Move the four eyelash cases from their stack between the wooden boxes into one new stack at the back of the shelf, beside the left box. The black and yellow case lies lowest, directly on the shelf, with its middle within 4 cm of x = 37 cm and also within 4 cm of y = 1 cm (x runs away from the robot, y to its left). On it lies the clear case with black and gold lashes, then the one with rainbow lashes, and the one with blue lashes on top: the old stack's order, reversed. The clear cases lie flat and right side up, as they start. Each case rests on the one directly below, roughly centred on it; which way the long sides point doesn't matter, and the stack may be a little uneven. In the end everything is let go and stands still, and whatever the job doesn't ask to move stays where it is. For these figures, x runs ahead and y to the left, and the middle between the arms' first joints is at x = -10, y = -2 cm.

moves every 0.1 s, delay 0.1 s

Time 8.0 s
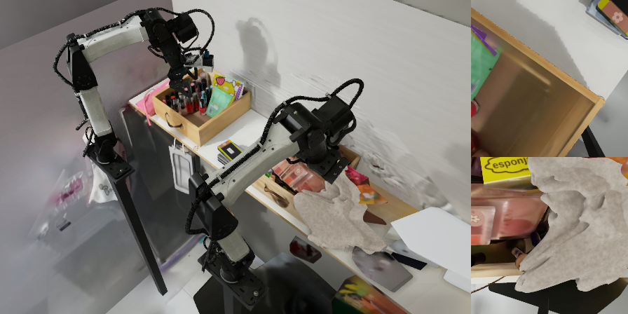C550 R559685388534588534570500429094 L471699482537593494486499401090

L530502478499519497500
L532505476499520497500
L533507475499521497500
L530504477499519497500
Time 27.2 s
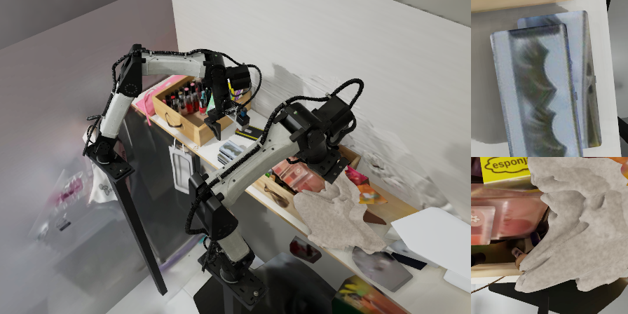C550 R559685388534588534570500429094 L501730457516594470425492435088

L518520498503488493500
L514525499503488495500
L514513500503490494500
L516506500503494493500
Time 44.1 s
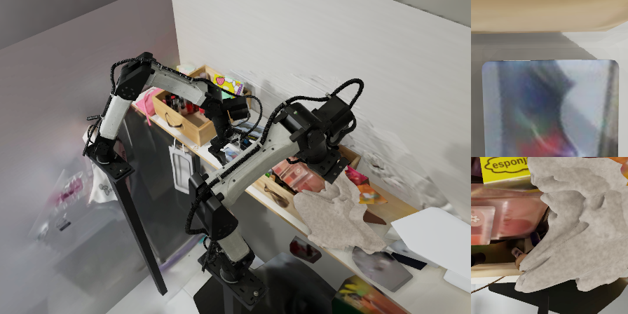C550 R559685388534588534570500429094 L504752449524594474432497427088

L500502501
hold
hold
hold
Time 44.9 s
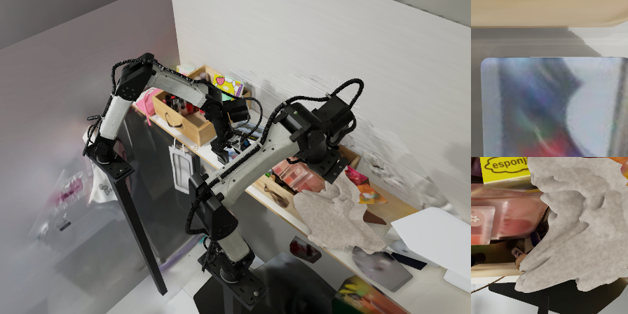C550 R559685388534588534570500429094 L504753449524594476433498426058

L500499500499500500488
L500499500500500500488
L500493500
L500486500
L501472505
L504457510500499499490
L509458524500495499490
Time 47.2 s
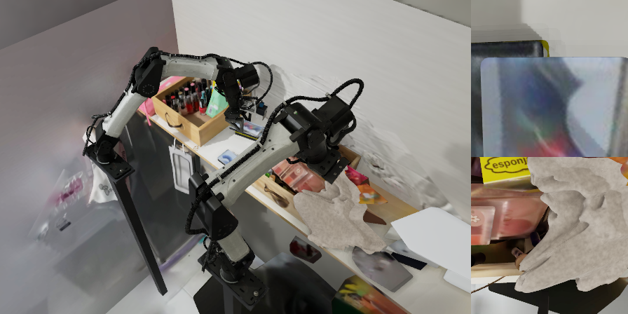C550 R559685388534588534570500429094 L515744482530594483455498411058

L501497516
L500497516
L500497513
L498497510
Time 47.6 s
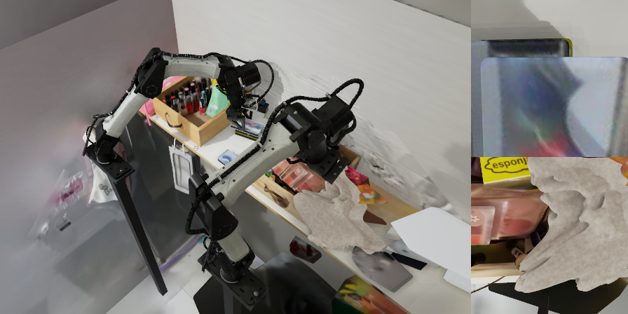C550 R559685388534588534570500429094 L516744485530594483457498410058

L497496507
L498496506
L498496506
L499496506
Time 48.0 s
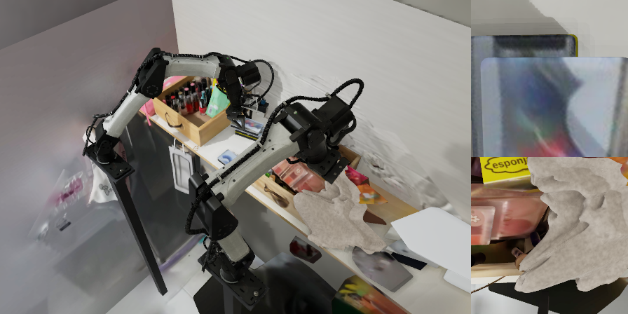C550 R559685388534588534570500429094 L516744485530594483457497410058

L499496506
L499498504
hold
hold
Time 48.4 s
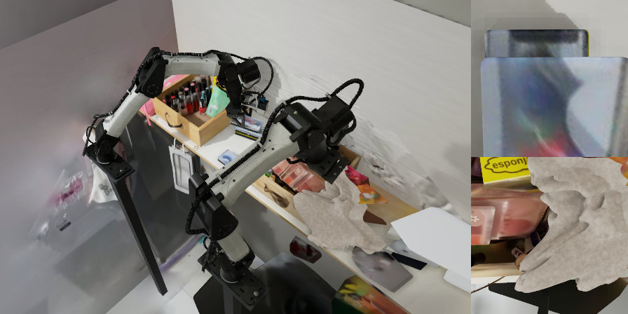C550 R559685388534588534570500429094 L516743487530594484457498410058

hold
hold
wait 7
L507501499
L514503499
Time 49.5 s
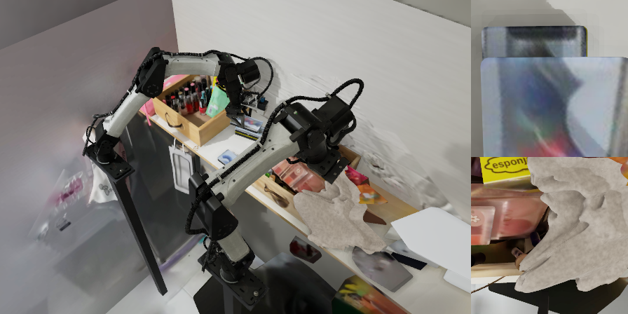C550 R559685388534588534570500429094 L516743487530594484457498410058

L517510499
L514517499
L506517497
L504514496
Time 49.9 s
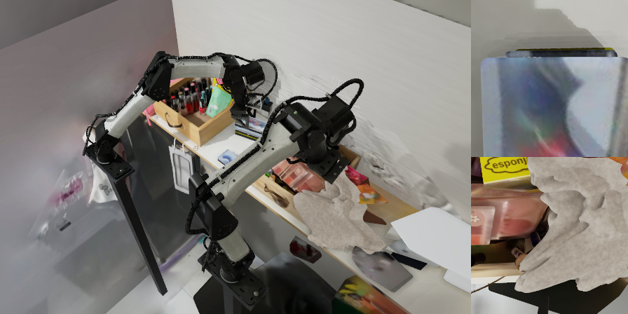C550 R559685388534588534570500429094 L520748489529594483457497410058

L503505496
L504502496
L504502496
L504502496
L504502496
L504502496
L503502497500499499522
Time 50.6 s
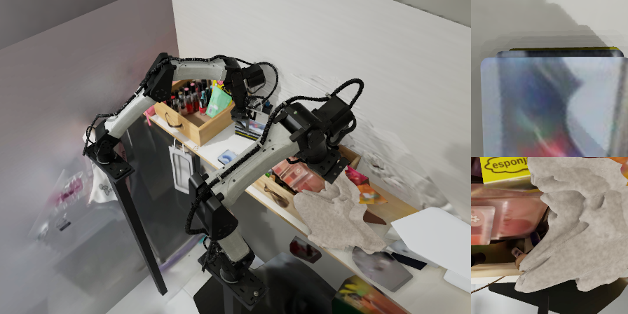C550 R559685388534588534570500429094 L520749488529594483457497410058

L501502498499498499522
L499502500499498500516
hold
L500496501
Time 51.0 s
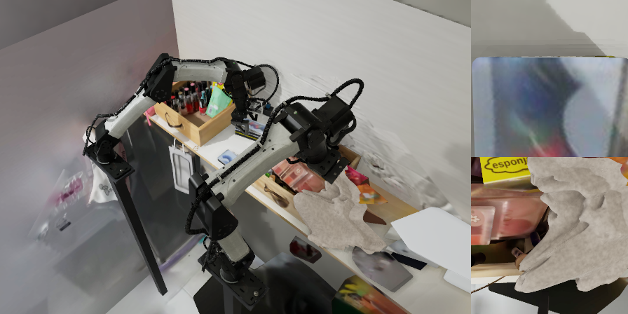C550 R559685388534588534570500429094 L521751487529594483457497410079

L500496501
L500490501
L500483500
L497467497
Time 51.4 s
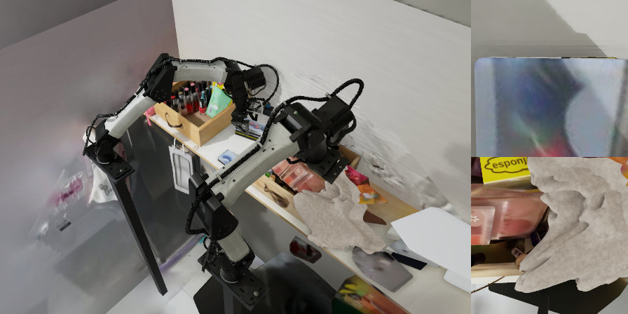C550 R559685388534588534570500429094 L521751487529594483458497409079

L496451494500501499500
L486452483500505500505
L476458471500508501505
L468464461500512502500
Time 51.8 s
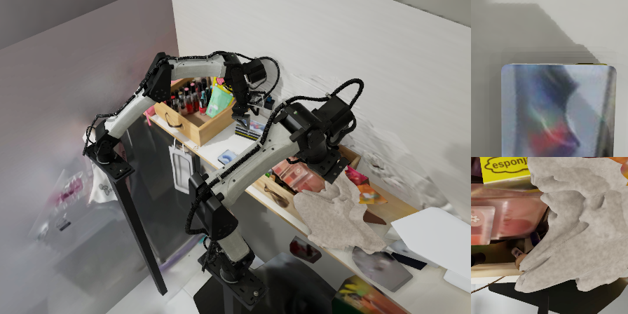C550 R559685388534588534570500429094 L521742487531594483457498410083

L474470468500510500500
L477471470500511498505
L475475470500512498505
L472476465501513498500
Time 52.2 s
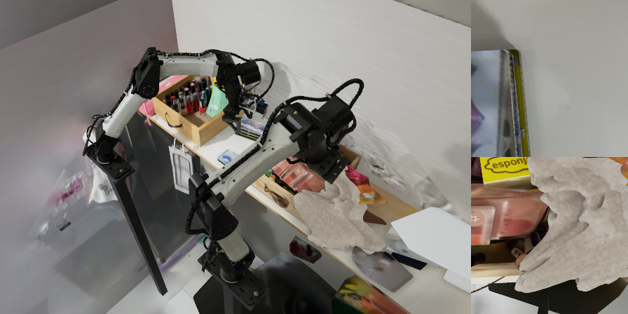C550 R559685388534588534570500429094 L511737475525595480450494414088

L482476473501512496500
L486475473501512495500
L487477477501511494500
L483481477501510496500
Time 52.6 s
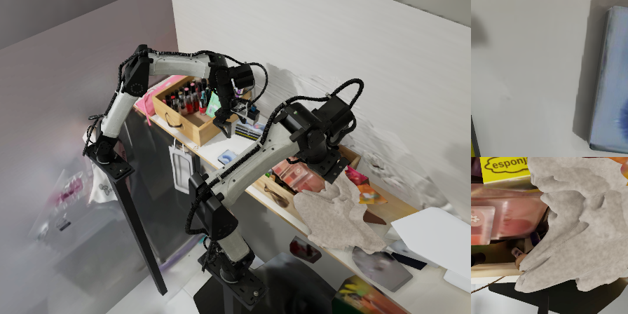C550 R559685388534588534570500429094 L506734467523595477443494418088

L485480478501510496500
L490479481500509495500
L492482487500507495500
L492484489500506496500
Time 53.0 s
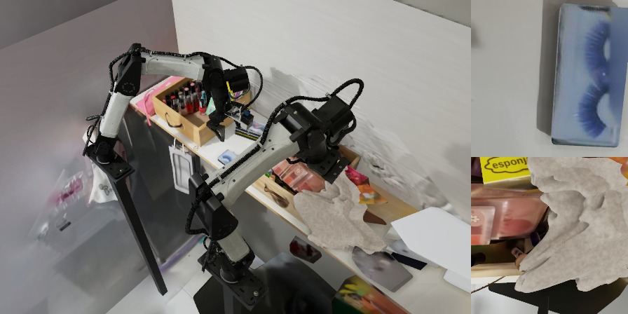C550 R559685388534588534570500429094 L502733461521595476438494422088

L493484490501505496500
L493484489501505496500
L493483489501505496500
L493483490501504496500
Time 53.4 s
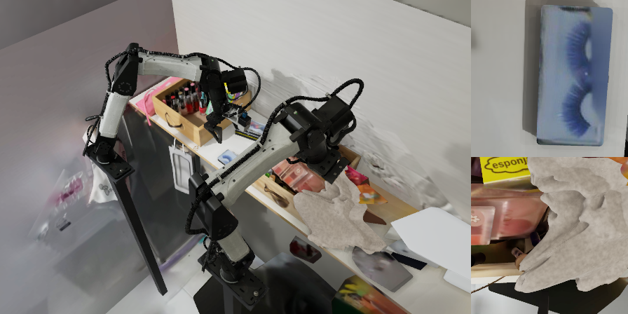C550 R559685388534588534570500429094 L500732459521595475436494423088

L493484491501504496500
L494485493500503496500
L496486495500503496500
L498486497500502496500
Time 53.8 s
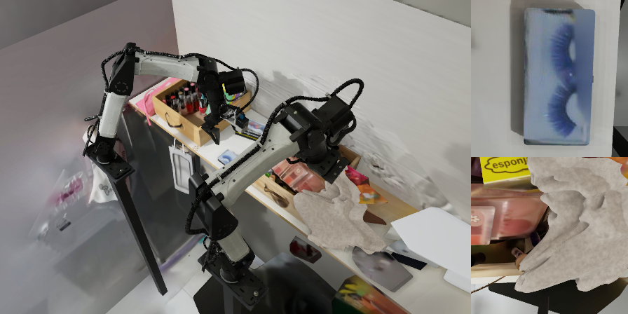C550 R559685388534588534570500429094 L499731457521595475435495424088

L499486497500502496500
L498487497500502496500
L498487497501503496500
L498488497500502497500
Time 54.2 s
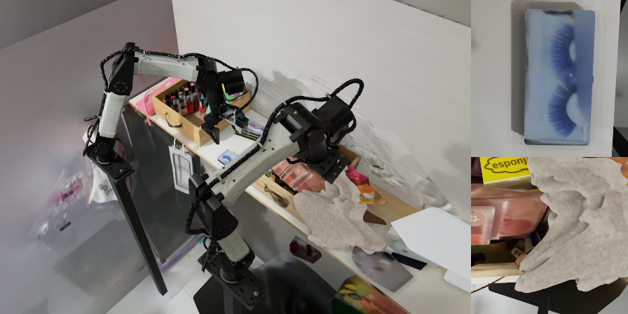C550 R559685388534588534570500429094 L498730457522594475435495424088

L499492498500502498500
L500497499
hold
hold
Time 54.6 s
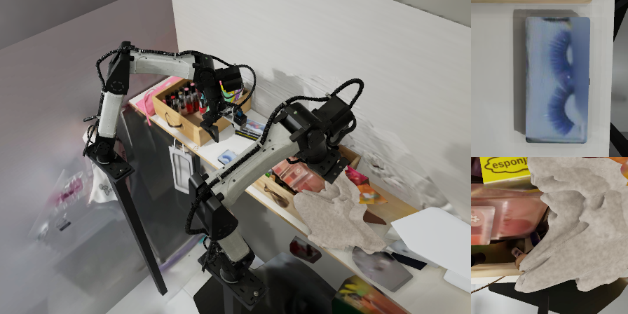C550 R559685388534588534570500429094 L498728456524594475434497425088

L502505497
L505510494
L511522488499500499500
L516534484498500498500
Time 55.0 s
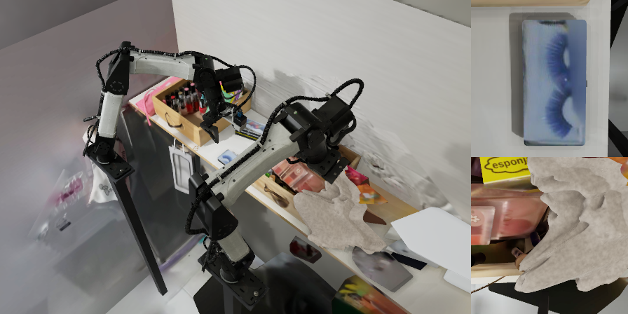C550 R559685388534588534570500429094 L499728455524594475432498426088

L514535488
L515542491497497500500
L515547495497496500500
L513553495497496501500
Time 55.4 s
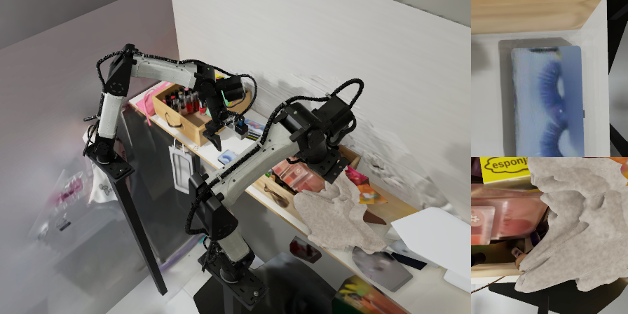C550 R559685388534588534570500429094 L501734450527592473430500428088

L510544496498497501500
L510538497498497501500
L509533499498497500500
L506534500499496501500
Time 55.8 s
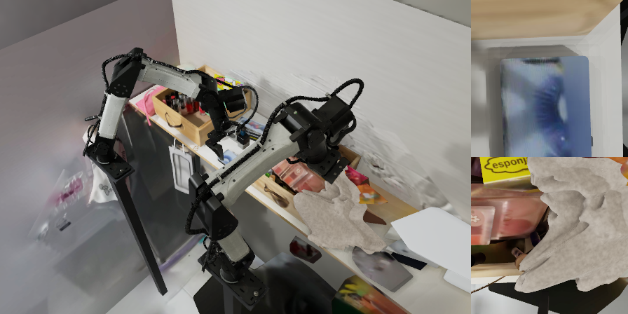C550 R559685388534588534570500429094 L503743449528592472430500428088

L503536500499496503500
L503533500499496503500
L503529500499497503500
L501528500499497504500
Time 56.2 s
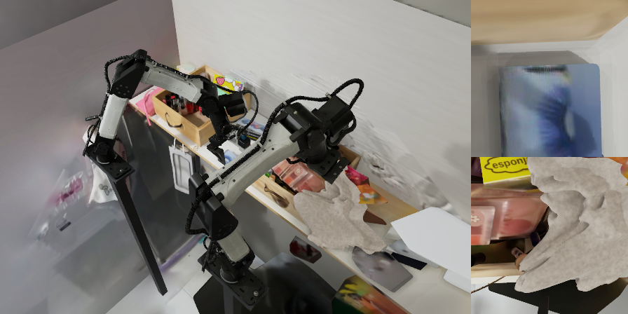C550 R559685388534588534570500429094 L504748449529591472431500428088

L500528500499497504500
L499530500499497504500
L498530500499497504500
L499527500499497504500
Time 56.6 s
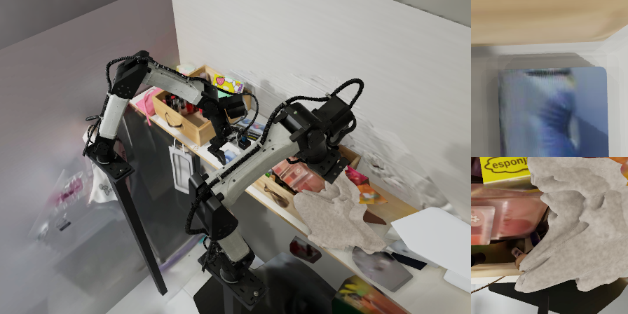C550 R559685388534588534570500429094 L505750449530591472431501428088

L499523500499497504500
L499521500499497504500
L499521500499497505500
L498521500499497505500
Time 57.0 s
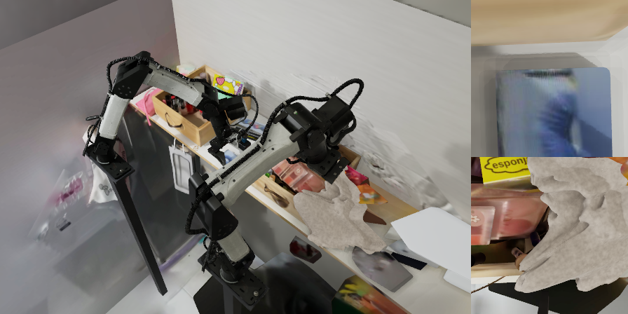C550 R559685388534588534570500429094 L505751449530591472431501428088

L498521500499497505500
L498517501499497504500
L499509501
L500503501
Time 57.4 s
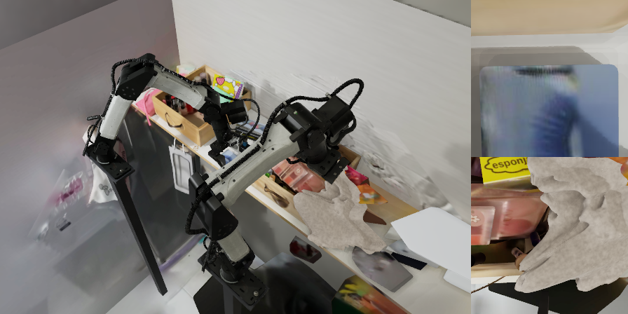C550 R559685388534588534570500429094 L504756449527592472432497427088

hold
hold
L499501501500500500460
L499501501500500500460
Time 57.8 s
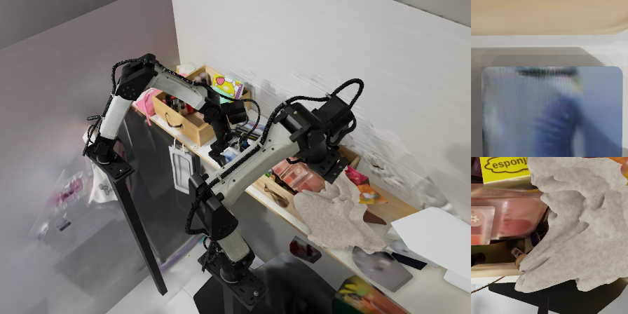C550 R559685388534588534570500429094 L505756449528592472433497426079

L499501501500500500477
L499501501500500501488
L499501501500500501488
L499501501500500501488
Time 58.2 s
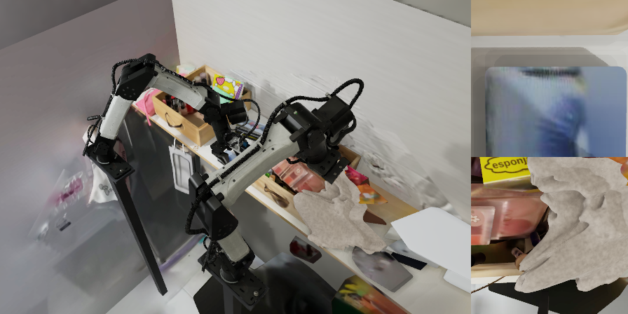C550 R559685388534588534570500429094 L505756449528592472433497426058

L499495500
L499489500
L499475501
L500460502
L505444512501496499490
L509433523501492497490
L510442536501490497490
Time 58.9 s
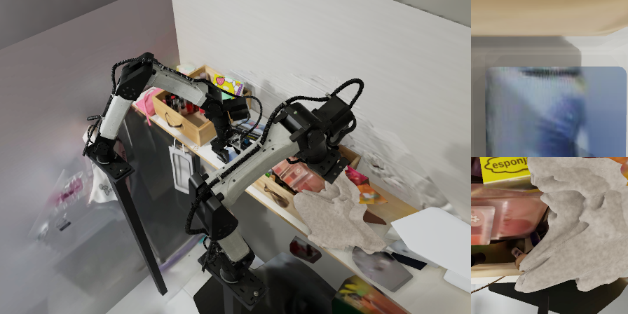C550 R559685388534588534570500429094 L505751449525592471433495426058

L509454547501488497490
L506467550501488499490
L507478548501489499490
L509487545501490500490
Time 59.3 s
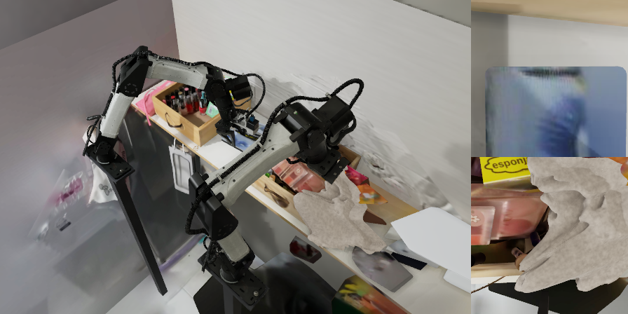C550 R559685388534588534570500429094 L509740463531592475442497418058

L508495542501491501490
L505497531500493502490
L504494528501494501490
L505492525501494500490
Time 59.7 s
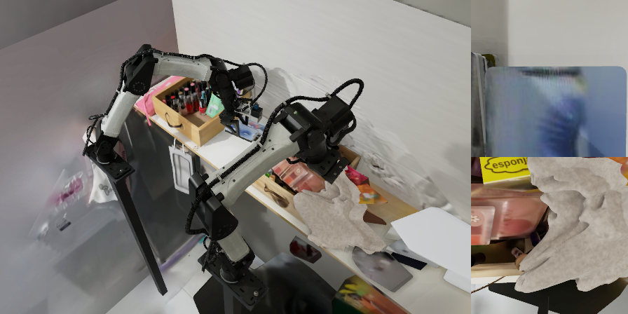C550 R559685388534588534570500429094 L512741474533592478450497413058

L507491525501494499490
L505492524501495499490
L504492522501495500490
L503491517501496500490
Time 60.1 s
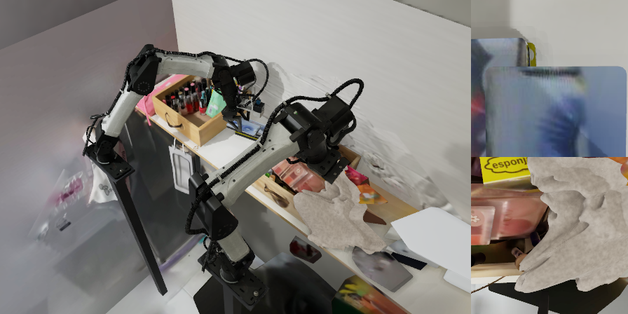C550 R559685388534588534570500429094 L513741481534592479454497411058

L503491515501497499490
L502491514
L502492514
L503491515
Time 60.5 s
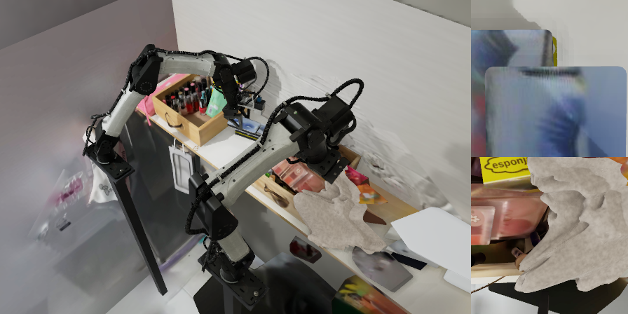C550 R559685388534588534570500429094 L514741483534592480456496410058

L503491514
L502490511
L501490508
L500490505
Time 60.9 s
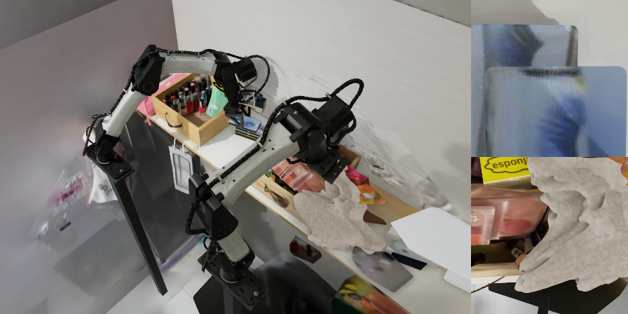C550 R559685388534588534570500429094 L515742486534592480457496410058

L500490505
L501492505
L500495504
L500497502
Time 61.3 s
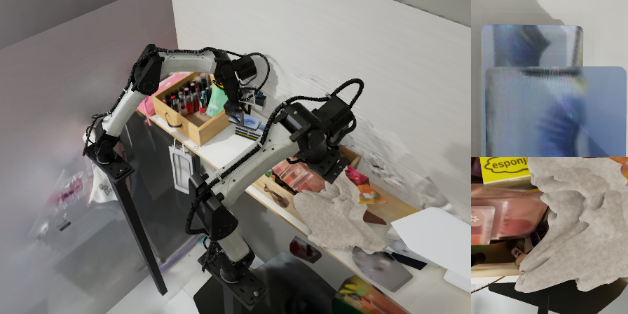C550 R559685388534588534570500429094 L515740487535592481458497410058

hold
hold
hold
hold
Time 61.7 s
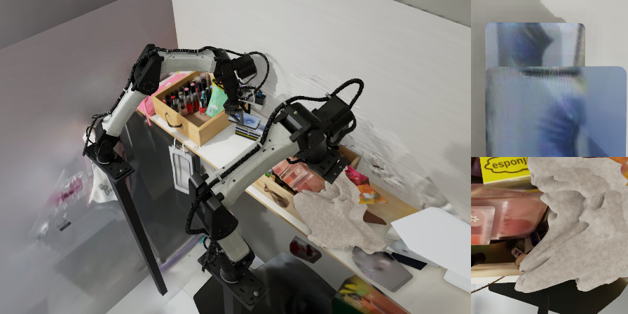C550 R559685388534588534570500429094 L515739488535592481457497410058

L509501499
L517503498
L521511497
L518521495
L510523493
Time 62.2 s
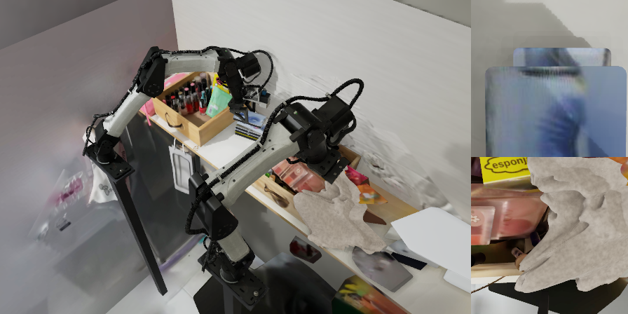C550 R559685388534588534570500429094 L520740490537591482457499410058

L506520492
L504511493
L504506495
L504505496
